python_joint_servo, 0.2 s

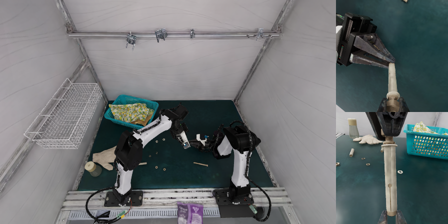R joints 9 123 30 76 -72 -20, 305 -89 59, 15 98 -9, 99 -14 7, 10. L joints -43 113 99 -58 16 117, 300 -40 142, 4 -41 -91, -29 87 -40, 13. Camera -126 68 882, 65 -2 -76, -2 -100 1
right.servo_j([0.154, 2.145, 0.526, 1.327, -1.248, -0.352])
right.gripper.move(0.010)
left.servo_j([-0.754, 1.972, 1.734, -1.010, 0.278, 2.046])
left.gripper.move(0.013)

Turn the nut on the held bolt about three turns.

right.servo_j([0.151, 2.142, 0.524, 1.312, -1.249, -0.358])
right.gripper.move(0.000)
left.servo_j([-0.753, 1.980, 1.748, -1.013, 0.271, 2.079])
left.gripper.move(0.023)
